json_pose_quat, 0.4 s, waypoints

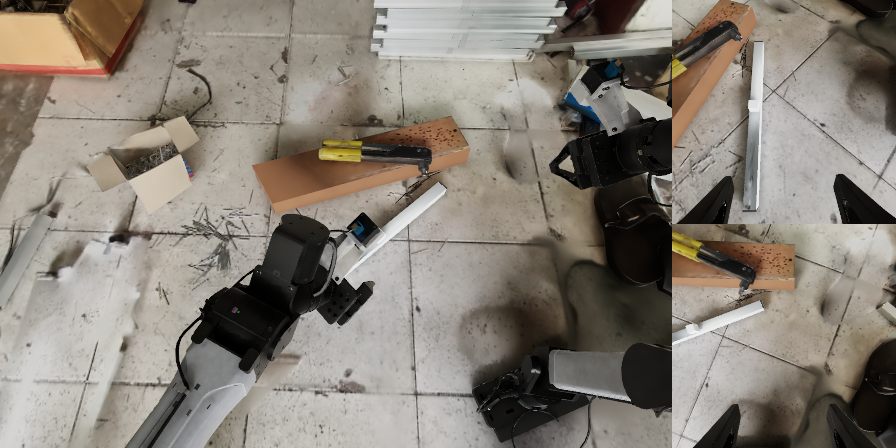R 271 -403 309, 47 1 -88, 0 -100 -2, 64. L 258 -49 217, 25 -66 -71, -94 -35 -1, 71. Camera 70 47 814, 41 -15 -90, -35 -94 0
{"right": {"position": [0.271, -0.403, 0.309], "rotation": [0.007, -0.970, 0.003, -0.242], "gripper": 0.064}, "left": {"position": [0.258, -0.049, 0.217], "rotation": [0.216, 0.757, -0.529, 0.317], "gripper": 0.071}}

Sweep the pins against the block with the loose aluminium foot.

{"right": {"position": [0.271, -0.402, 0.309]}, "left": {"position": [0.257, -0.048, 0.208], "rotation": [0.212, 0.765, -0.527, 0.302], "gripper": 0.072}}
